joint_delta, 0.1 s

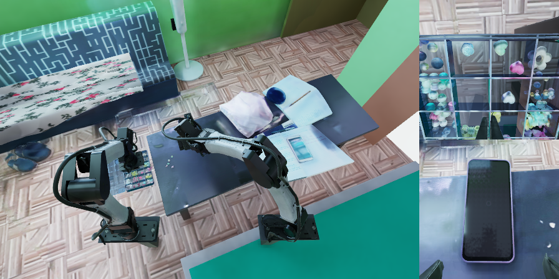R joints 51 127 94 -24 22 27, 388 78 63, 61 17 -77, 30 -96 2, 92. L joints 5 95 45 -33 -1 -12, 276 337 -4, 13 4 -99, 29 -96 0, 2. Camera -140 1 926, 51 0 -86, -1 -100 0

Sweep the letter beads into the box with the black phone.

R503506516502508505500 L500494501511489496498
